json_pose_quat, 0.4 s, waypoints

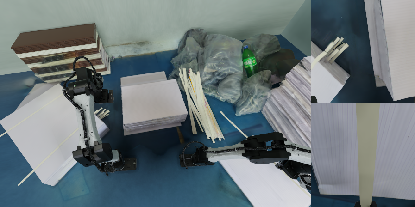R -77 -605 138, 19 10 -98, -53 85 -2, 9. L 276 271 313, 45 -1 -89, 0 -100 1, 94. Camera -186 2 934, 55 -1 -83, -5 -100 -3
{"right": {"position": [-0.077, -0.605, 0.138], "rotation": [0.105, -0.274, 0.956, 0.020], "gripper": 0.009}, "left": {"position": [0.276, 0.271, 0.313], "rotation": [0.005, 0.973, -0.001, 0.231], "gripper": 0.094}}

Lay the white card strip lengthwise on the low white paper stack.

{"right": {"position": [-0.175, -0.628, 0.071], "rotation": [0.097, -0.237, 0.966, 0.025], "gripper": 0.003}, "left": {"position": [0.276, 0.271, 0.314]}}
